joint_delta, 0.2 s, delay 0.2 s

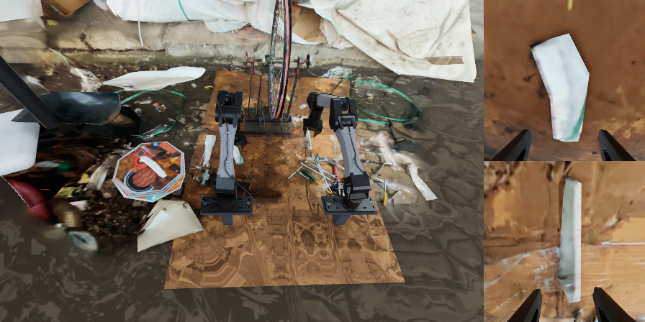R joints 6 156 126 -59 0 13, 500 -195 52, 0 0 -100, -12 -99 0, 52. L joints -5 132 80 -36 1 -24, 394 221 53, 0 -1 -100, 33 -94 1, 68. Camera -496 191 1057, 62 0 -78, 0 -100 0

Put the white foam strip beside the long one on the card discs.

R497523499525500498499 L498530497534500499499
